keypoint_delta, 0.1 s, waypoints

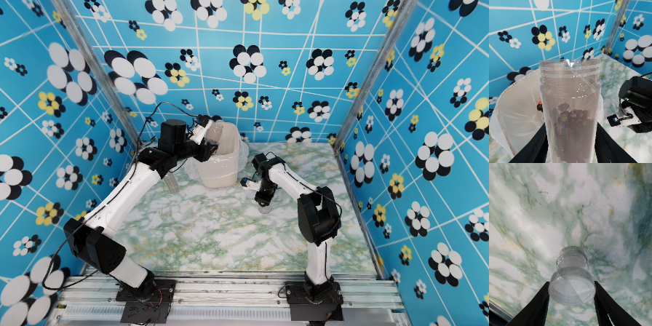R 93 820 445, -2 100 1, 43 0 91, 55. L -127 564 540, 52 49 70, 80 1 -60, 54. Camera 899, 0 78 62, 100 0 0

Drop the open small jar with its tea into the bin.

R503518498511499499505501486 L496515550466515524464517496
